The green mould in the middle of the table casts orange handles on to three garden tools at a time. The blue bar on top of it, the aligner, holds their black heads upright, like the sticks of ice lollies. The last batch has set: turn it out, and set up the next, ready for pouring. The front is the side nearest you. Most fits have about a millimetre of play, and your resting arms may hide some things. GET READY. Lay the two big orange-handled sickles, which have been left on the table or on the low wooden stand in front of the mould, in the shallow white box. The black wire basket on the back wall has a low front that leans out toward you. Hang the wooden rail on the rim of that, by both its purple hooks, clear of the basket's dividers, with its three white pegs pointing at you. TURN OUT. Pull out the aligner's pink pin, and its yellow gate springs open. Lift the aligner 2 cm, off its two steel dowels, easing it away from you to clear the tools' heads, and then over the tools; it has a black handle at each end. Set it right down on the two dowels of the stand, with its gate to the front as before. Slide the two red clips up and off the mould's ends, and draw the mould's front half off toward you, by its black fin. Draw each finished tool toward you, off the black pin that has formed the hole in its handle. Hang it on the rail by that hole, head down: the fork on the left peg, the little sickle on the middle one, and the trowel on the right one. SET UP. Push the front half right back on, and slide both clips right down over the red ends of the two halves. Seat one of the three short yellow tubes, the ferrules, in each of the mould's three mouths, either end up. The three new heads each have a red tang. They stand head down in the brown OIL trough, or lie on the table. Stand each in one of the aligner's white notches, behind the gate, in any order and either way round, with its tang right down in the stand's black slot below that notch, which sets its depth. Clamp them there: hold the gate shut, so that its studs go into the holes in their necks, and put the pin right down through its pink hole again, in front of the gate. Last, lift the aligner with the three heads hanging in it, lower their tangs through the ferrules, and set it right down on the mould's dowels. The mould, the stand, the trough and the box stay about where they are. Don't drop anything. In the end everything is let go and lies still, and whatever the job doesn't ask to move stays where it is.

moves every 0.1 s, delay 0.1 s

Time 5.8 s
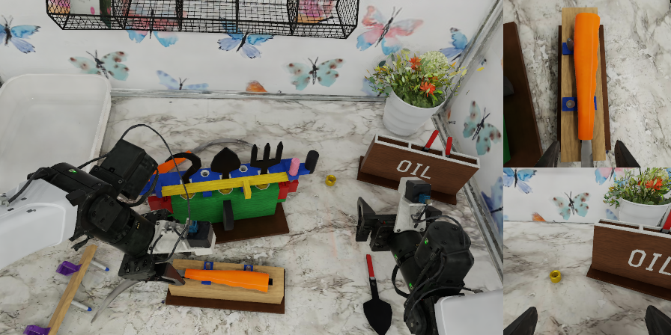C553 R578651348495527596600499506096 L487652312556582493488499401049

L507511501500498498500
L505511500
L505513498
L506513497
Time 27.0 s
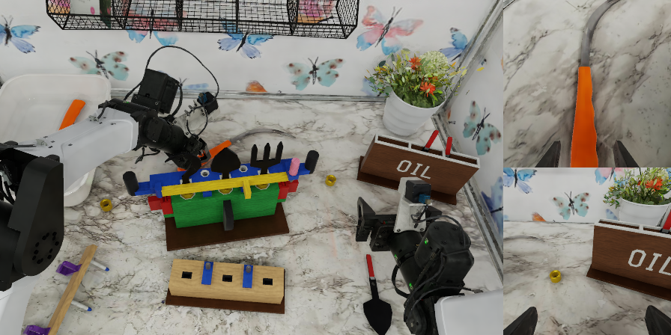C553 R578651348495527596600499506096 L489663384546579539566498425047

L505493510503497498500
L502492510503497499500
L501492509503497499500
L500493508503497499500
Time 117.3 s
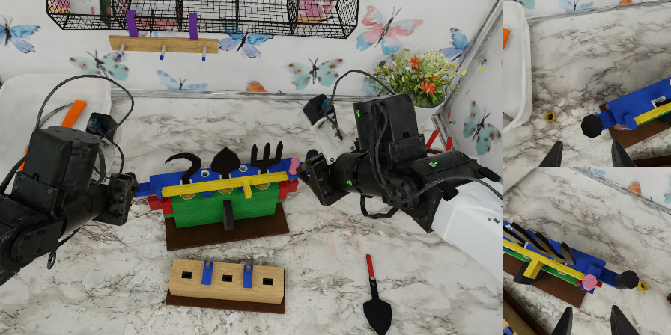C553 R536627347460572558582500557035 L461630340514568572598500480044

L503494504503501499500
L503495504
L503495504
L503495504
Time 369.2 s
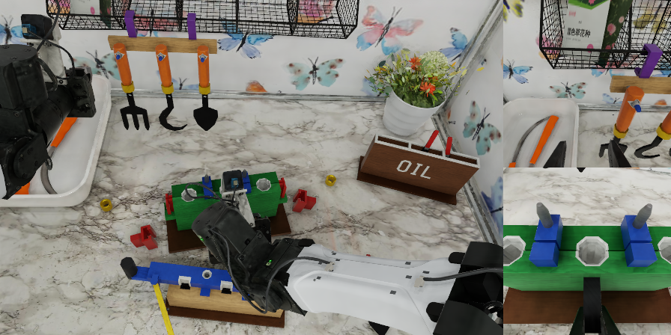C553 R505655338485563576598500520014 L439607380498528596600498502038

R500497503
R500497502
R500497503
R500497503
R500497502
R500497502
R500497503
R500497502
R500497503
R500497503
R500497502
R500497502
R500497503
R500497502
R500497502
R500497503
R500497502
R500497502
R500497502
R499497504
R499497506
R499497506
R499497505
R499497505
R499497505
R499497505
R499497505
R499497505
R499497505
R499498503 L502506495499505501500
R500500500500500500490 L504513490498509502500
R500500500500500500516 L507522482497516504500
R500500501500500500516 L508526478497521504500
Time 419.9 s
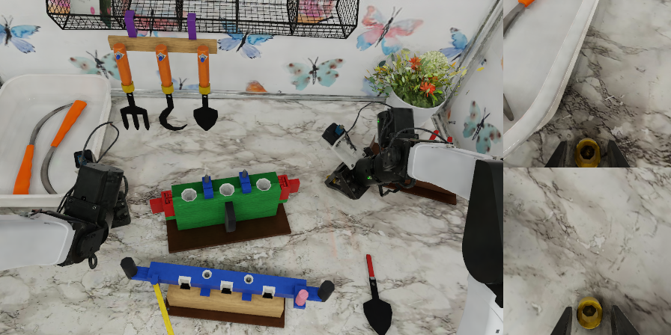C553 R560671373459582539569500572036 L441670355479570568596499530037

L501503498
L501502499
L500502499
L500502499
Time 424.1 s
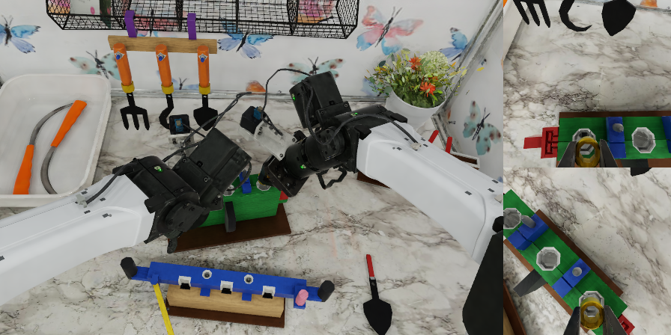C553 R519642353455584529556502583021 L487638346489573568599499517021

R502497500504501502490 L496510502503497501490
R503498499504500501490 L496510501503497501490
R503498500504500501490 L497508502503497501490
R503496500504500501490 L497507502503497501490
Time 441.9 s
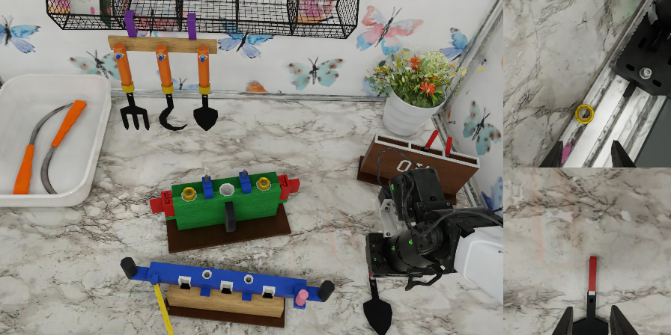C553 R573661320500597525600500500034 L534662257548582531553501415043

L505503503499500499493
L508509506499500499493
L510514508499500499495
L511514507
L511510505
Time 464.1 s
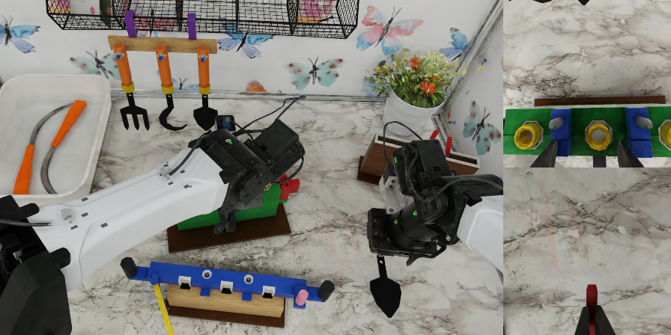C553 R570651325496598521600506493008 L501643347485583554599509514053

R468471482486506516492 L505453498515518494500
R467471480484507517492 L506456498515520495500
R470473483485506516492 L505463497513518496500
R467470484485506517492 L507460497514519495500
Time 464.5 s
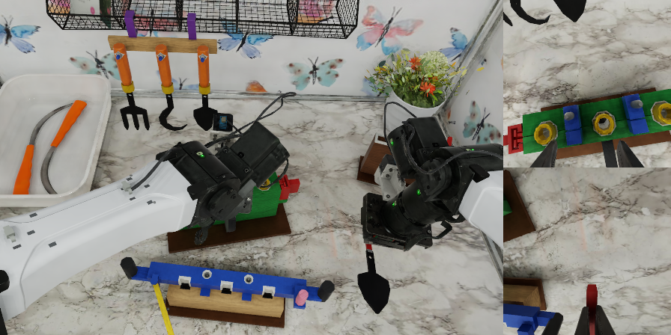C553 R562643323484598512597517485008 L499638345494578562600509499053

R465469482484507518492 L508458497515520494500
R469473483486506516492 L507461496513518494500
R466471484485507518492 L506457496514520494500
R463470485483507519492 L506455497516522494500
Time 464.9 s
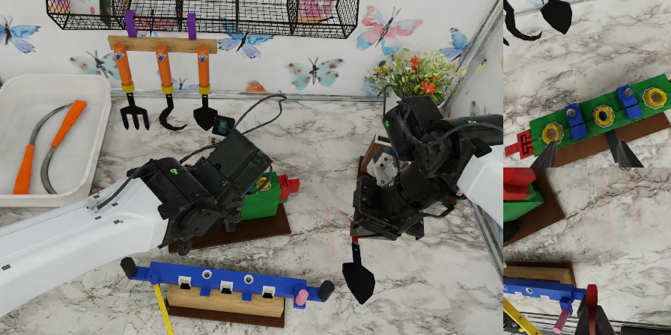C553 R554635321472596503593528477008 L499634343503573568598511484053

R468475488486506516492 L506460496513518495500
R465475491485506518492 L505458497514519495500
R463474492483507519492 L505456498516521494500
R457471498482508522492 L501457494517524495500
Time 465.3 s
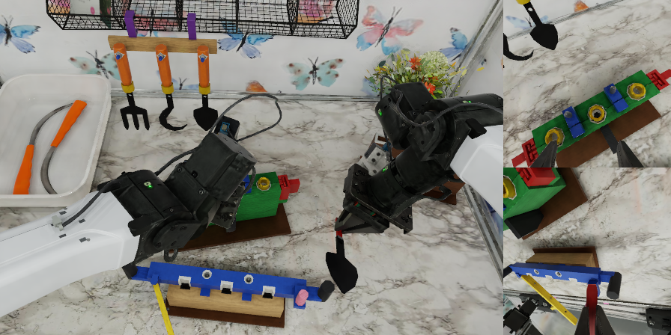C553 R546629321459591495587537466008 L499630341515569571594513468053

R454471500481509524492 L501453493518526495500
R453473502480509525492 L504449494519527494500
R453474504480510525492 L505449493520528494500
R452476509480510525492 L505451492520528495500
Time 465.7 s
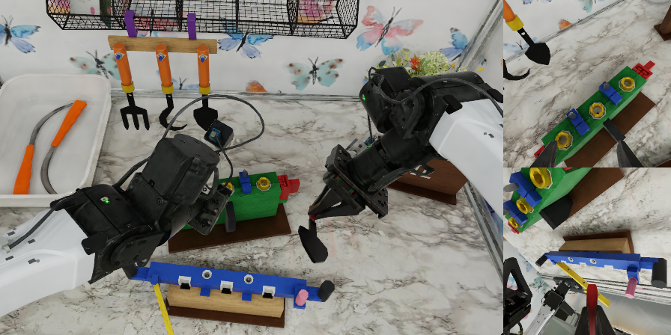C553 R534624324442580486575546452008 L497626339530562572585518450053

R452477512481510526492 L505452490520528495500
R452479519482510526492 L505451489520529495500
R452480523483510527492 L505451487520529495500
R452480526484509527492 L504451486521529496500
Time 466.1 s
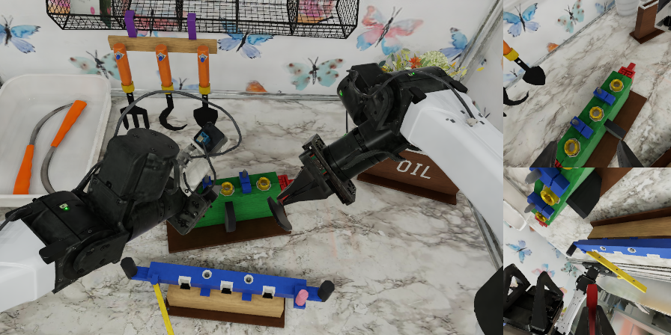C553 R522623329426565480560548436008 L495621337545555570572524435053

R455479525485508526492 L505453485520528496500
R464478520489506522492 L505458486518524495500
R469478517491505520492 L505460486516521495500
R474478514493504518492 L505463486515519495500
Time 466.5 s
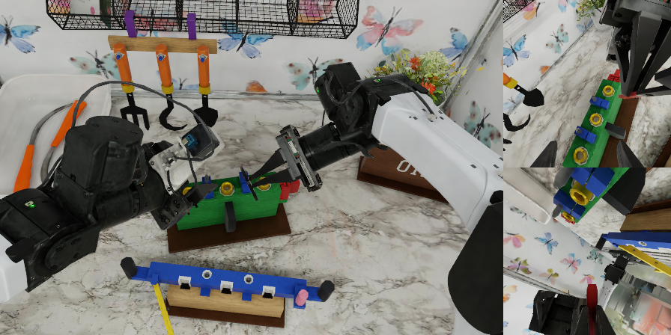C553 R511623336415548480544547424008 L495616336559549564557531424053

R476481512493503516492 L504463486514517495500
R479487509492502514492 L503464487514515495500
R481490506493501513492 L502464488513513494500
R485490504494500511492 L502466489512511494500
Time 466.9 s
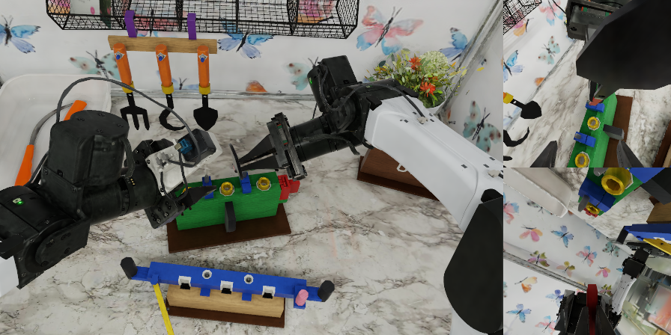C553 R505620341409538483535547419008 L495614334566547559547535419053

R489490501496498509492 L501465489513512494500
R492488499498497508492 L500463488514514495500
R493490497499497507492 L499462487515515495500
R494489496500497506492 L500460486515516495500
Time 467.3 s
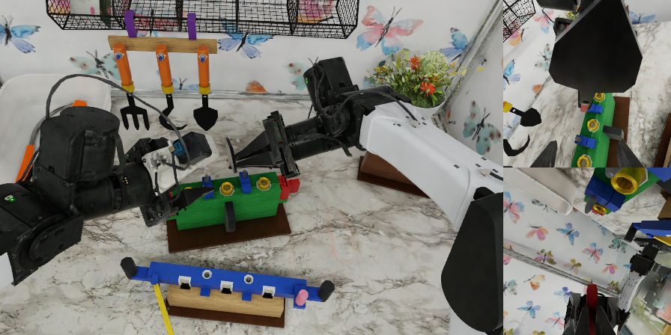C553 R503620342407534484531545416008 L495613333570545555540538417053

R495490496500497506492 L501462486513514494500
R495491494499497505492 L502464487512511494500
R495491494499496505492 L502465488511508494500
R495491493499496505492 L502465490510506494500
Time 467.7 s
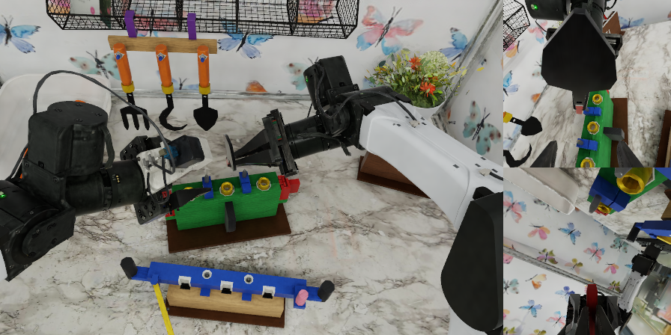C553 R503620343407533484530545416008 L495611332575543550534541415053

R495491493499496505492 L501466491509505494500
R496491493499496505492 L501466491509505494500
R496491493500496505492 L501466491509505494500
R496491493499496505492 L501466492509504494500
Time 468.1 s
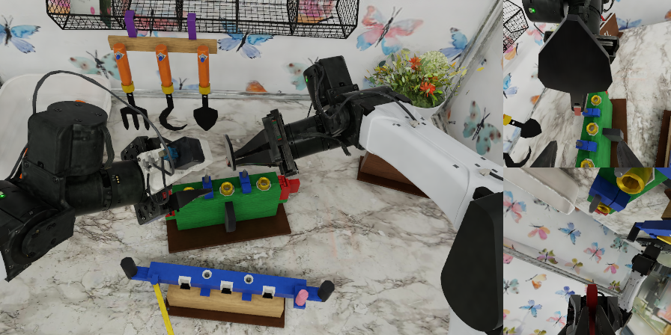C553 R503620343407533484530545416008 L495611332576543549532541415053

R496491493499496505492 L501466492509504494500
R496491494500496505492 L500466492509504494500
R496491493499496505492 L501466492509504494500
R496491493500496505492 L500467492509504494500
R496491493500496505492 L500467492509504494500
R496491494499496505492 L500466492509504494500
R496491494499496505492 L501466492509504494500
R496491494500496505492 L500467492509504494500
R496491494500496505492 L500466492509504494500
R496491494500496505492 L501466492509504494500
R496491494500496505492 L501467492509504494500
R496491494500496505492 L500466492509504494500
R496491494500496505492 L500466492509504494500
R496492495500497504492 L501467492509504494500
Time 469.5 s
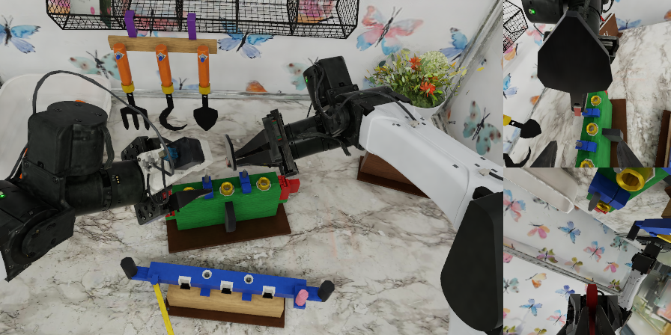C553 R503619342407532483531545416008 L495611332576543549532541415053

R497493496500498503492 L500466492509504494500
R498495498 L500466492509504494500
R499496500 L501467492509504494500
R499497500 L501467492509504494500
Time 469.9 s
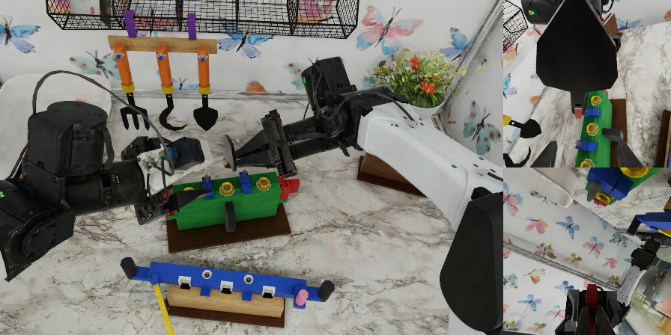C553 R502618341406530481531545416008 L495611332576543549532541415053

R499497500 L501466492509504494500
R499497500 L507470497509504494500
R499497500 L514473501509504493500
R499497500 L514473502509504493500
R500497500 L516474504508504493500
R499497500 L516471504509503493500
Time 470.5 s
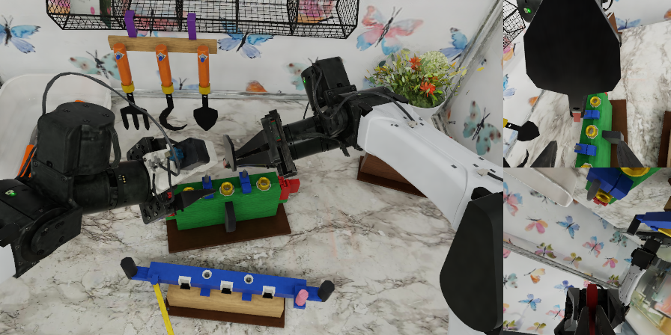C553 R502618341406530481531545416008 L497613333576543548531541414053

R500497501 L517469505509503492500
R500497501 L514468503509502492500
R500497501 L512469503509502492500
R500497501 L511468503509501492500
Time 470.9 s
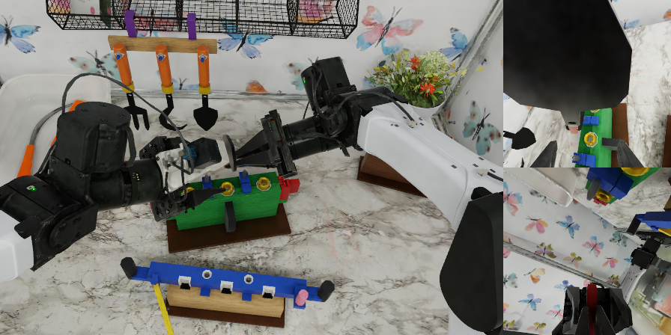C553 R502618341406529481531545417008 L500615335577543548531541414053

R500497501 L512468503509501493500
R500497501 L512469504508501493500
R500497501 L512468504508502493500
R499498501 L510469502508502493500
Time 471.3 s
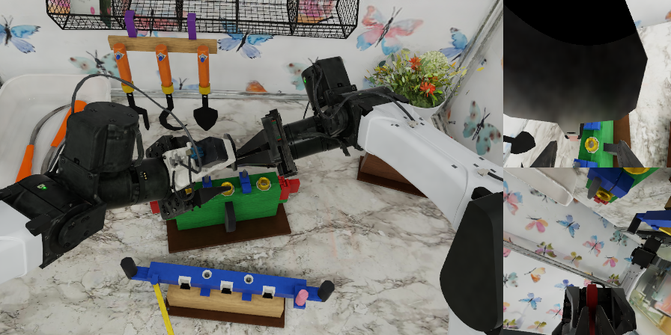C553 R502618341406529481531545416008 L502615336577542548531542414053

L509470500507502493500
R498501499 L507471499507502493500
R498501499 L507471498507502494500
R498501499 L507471498507502494500
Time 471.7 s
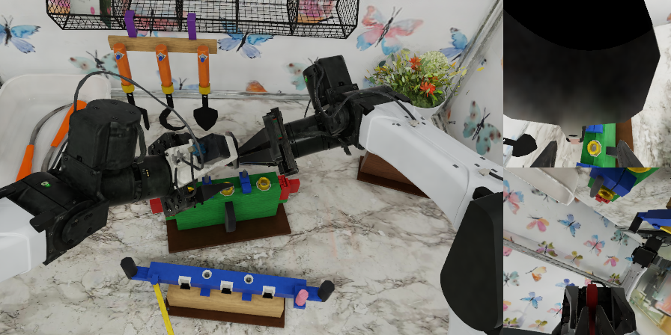C553 R502617342406528481530546416008 L503614337577541548531542415053

R498501499 L507471498507502494500
R498501499 L507471498507502494500
R499501499 L507471498507502494500
R499501499 L507471498507502494500
R499501499 L507471498507502494500
R499502499 L506473498507501494500
R499503500 L504476498506501494500
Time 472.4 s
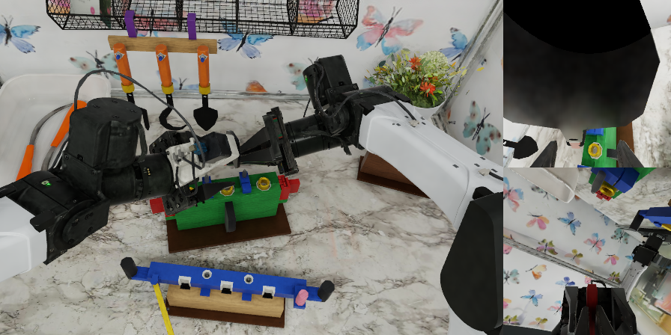C553 R502617341406527480530546416008 L504613337578540549531543415053

R499503500 L502482498504501496500
R501502501 L497488499502500498500
R503502503 L497490499
R503502503 L496492498
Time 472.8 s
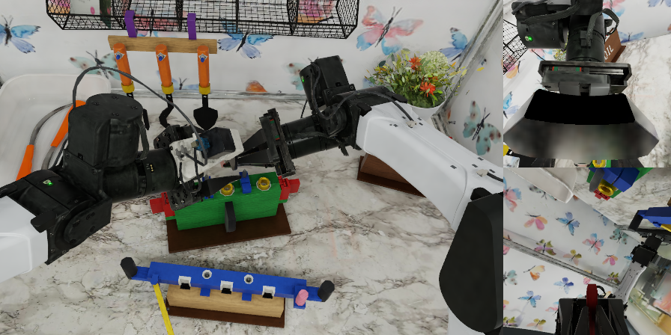C553 R501617341406528480531546417008 L505609337580536549532545416053

R503502503 L496493498
R502502503 L496494498
R503502503 L496494498
R503502502 L496495498
R502501502 L496495498
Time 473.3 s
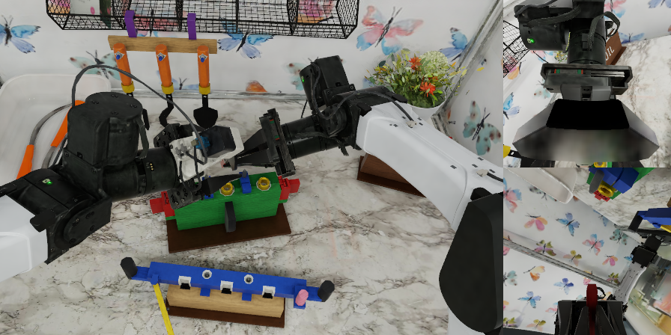C553 R501617341406528480531546417008 L505609337580535549532545417053

R502501502 L496495498
R502501502 L496495498
R502501502 L496495498
R502501502 L497495497
R502501502 L498496497
R502501501 L498499498
R502500501 L499502499
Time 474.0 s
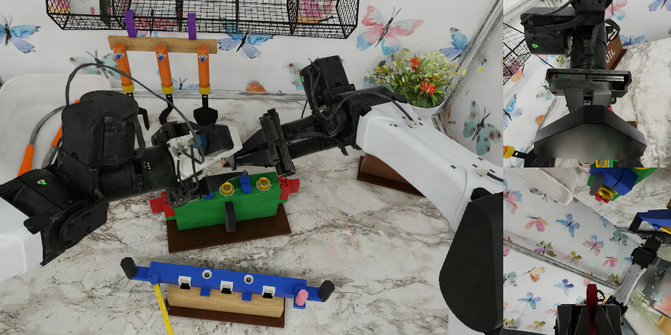C553 R501617341406529481531546417008 L505607337580534550532546417053

L499503499
L499503499
L499503499499500500460
L499503499499500500460
L499503499499500500465
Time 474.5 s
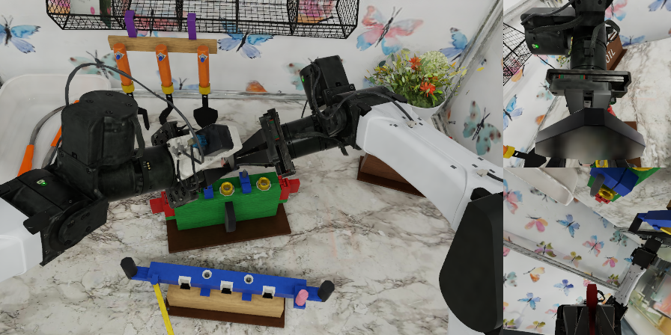C553 R501617341406529481531546417008 L505607337580534550532546417025

L499502499500500500486
L500502499500501500489
L500502499500501500489
L500502499500501500489
L500502499
L500502499
L500502499
L500502499
L500502499
L500502499
L500502499
L500502499
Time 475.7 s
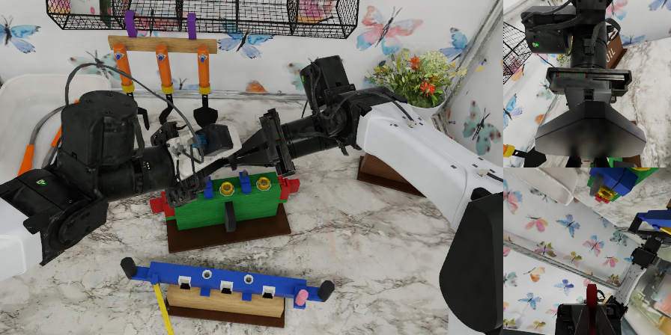C553 R501617341406529481531546417008 L505607337580534550532546417012

L500502499
hold
hold
hold
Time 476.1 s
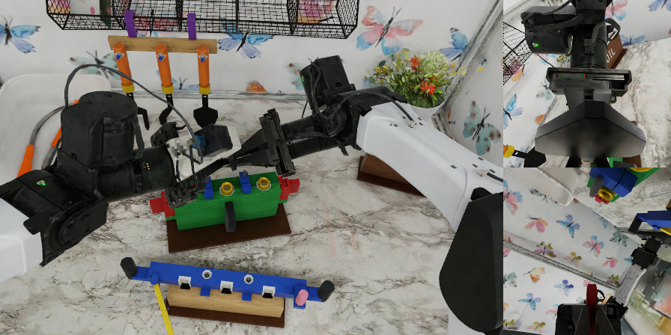C553 R501618341406529481531546417008 L505607337580534550532546417012

hold
R500500499500500500516
R500499499500500500516
R500499500500500500514
hold
L498501502
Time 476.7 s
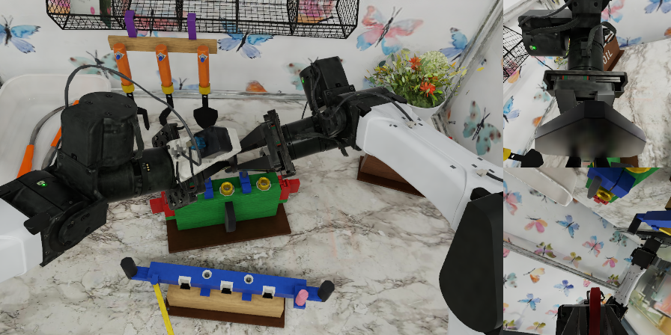C553 R502618341406529481531545417023 L505607336581533548531545416012

L498500502
L498500502
L498500502
R509496501 L498500502
R517493503 L498500502
R526490505 L496503498499494499490
R531489506 L494506494497489497490
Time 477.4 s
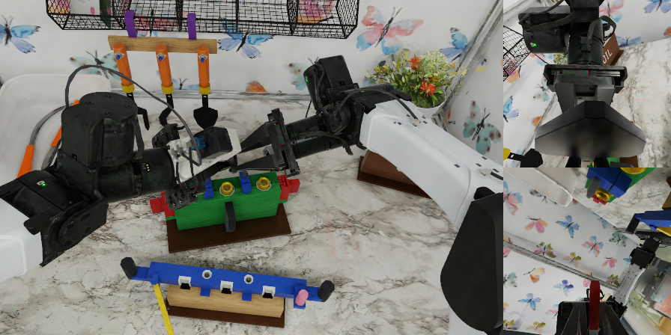C553 R504616342406530481531546417023 L505608336581534548531545416012

R528498504502499497500 L491510488495483495490
R524509502502498493500 L491508485494478492490
R525518502505498487500 L489506485494474490490
R530522506509499482500 L487504488494471488490
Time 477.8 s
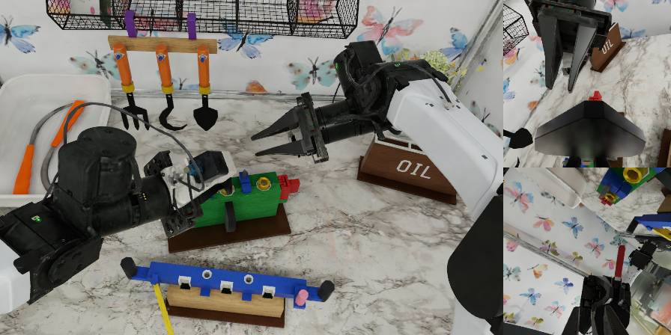C553 R514612344407533485531552420023 L503614329575537555541539418012

R535523507512499479500 L484504491494469488490
R539524510513500477500 L483505492493468487490
R540525510514500476500 L481507492493467487490
R539523510514499476500 L480508491493466487490
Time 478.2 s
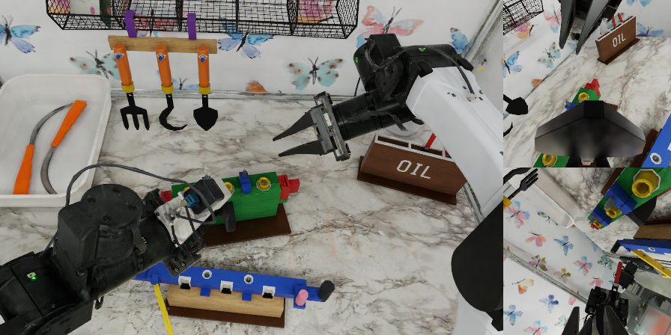C553 R523615347414551492540557428023 L500619321564537568560530426012

R539520510515499476500 L479509490493466487490
R541514510517499476500 L478509490493465487490
R542512510518500476500 L476511489492465488490
R542509509519500476500 L474515488492464489490
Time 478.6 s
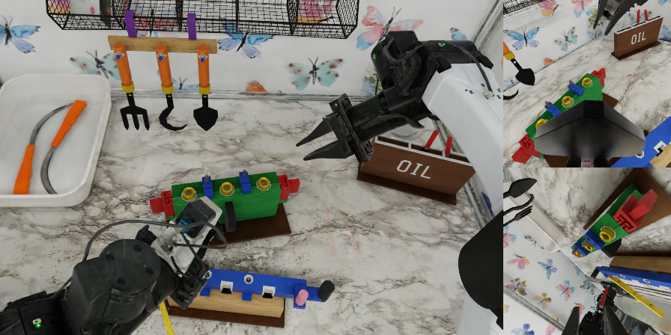C553 R535620351427568501552556436023 L498622314549537579579519442012

R542509510519500476500 L472518487491464490490
R542511513519500476500 L471519486492464491490
R543512516519500476500 L472521487492465493490
R544512517520500476500 L474518487494467493490
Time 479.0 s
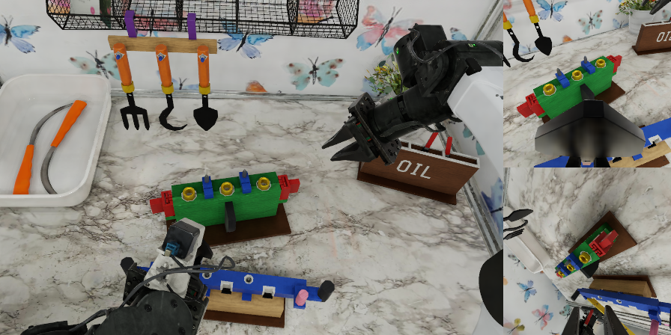C553 R546622352443581513564554445023 L493628307531542585593507463012

R544510518521500475500 L478517495497473494490
R544508519521501475500 L481519502500478495490
R543506521522501475500 L485520509502484498490
R544505522522501476500 L490520512503489499490
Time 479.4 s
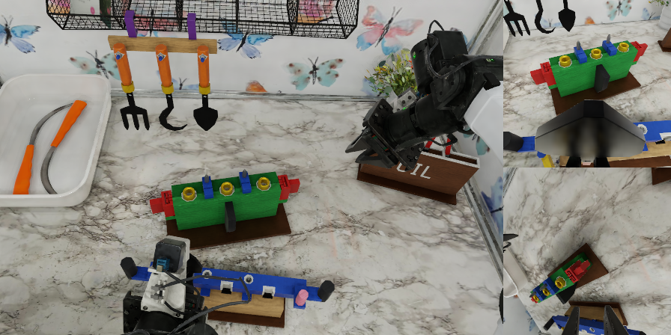C553 R558626354461588527575548454023 L490635304516548587598499483012

R545505523522501476500 L491514510504492500490
R546503524523501475500 L494505508504494500490
R545502525523501475500 L497498506505495499490
R545500525524501475500 L496497505504495500490
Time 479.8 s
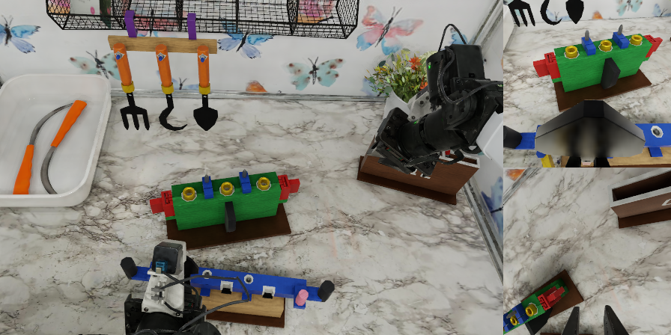C553 R569629357479588542584538462023 L489640306513548587599499486012

R545497526524501475500 L495498505504495501490
R546495526524501475500 L494499505504495502490
R546493527525501475500 L494499505504495502490
R545492526525501475500 L494499505504495502490
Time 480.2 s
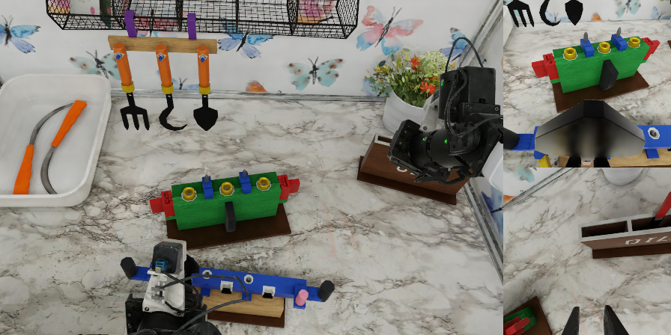C553 R581633360496582557591526468023 L489639306513548587599497487012

R533489523520501481500 L494500505504495502490
R531486523520502482500 L494499505504495502490
R529485522520502483500 L494500504503496502490
R529489517518502484500 L494499503503496502490
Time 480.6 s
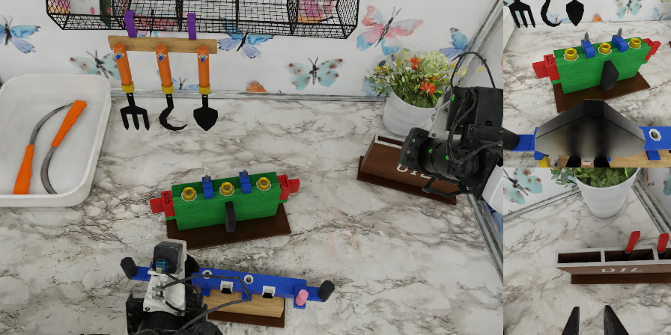C553 R590634364509572569595515472023 L489640306512547587599498487012

R524488514515502487500 L495499503503496502490
R520485515514502489500 L495499503503496502490
R518484514514502490500 L495499503503496502490
R518487512512502490500 L495499503503496502490
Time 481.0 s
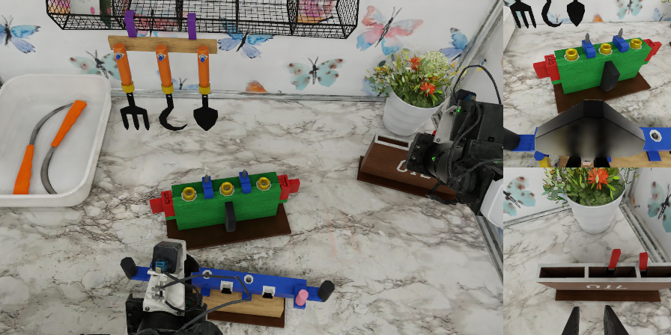C553 R596635367515564575596508474023 L489639306512547588599498488012

R518489509511502491500 L495499503503497502490
R517490509511502491500 L495499503503497502490
R516491509510502492500 L495499503503497502490
R515491509510503492500 L495499503503497502490
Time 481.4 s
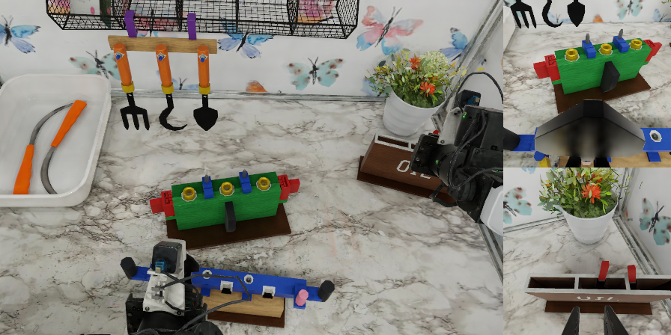C553 R599634368519558579597503475023 L489639306512547588599497488012

R513490508509503494500 L495499503503497502490
R510492507507503495500 L495500502502497502490
R508494505505503497500 L496501502502497502490
R507495505505503497500 L496501502502497502490
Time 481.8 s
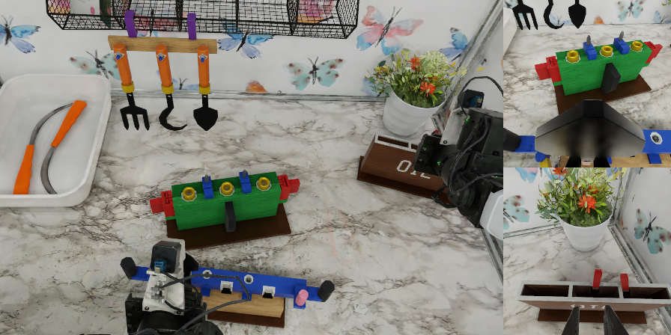C553 R601633369521553582597500475023 L489639307511546588599497489012

R507497504504503498500 L496501502502498502490
R506497504504502498500 L496500502501498502490
R506498504503502498500 L496500501501498502490
R506498503503502498500 L496500501501498502490
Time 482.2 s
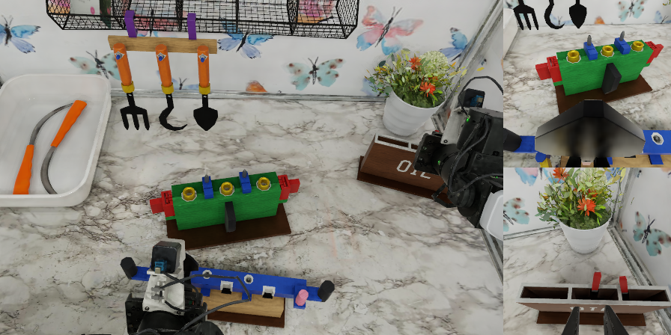C553 R601632369522552582597500475023 L488639307511546588599498489012

R506498503503502499500 L496500501501498502490
R506498503503503499500 L496500501501498502490
R506498503503503499500 L496500501501498502490
R505498504503502499500 L497500501
R505498504503502499500 L498500501
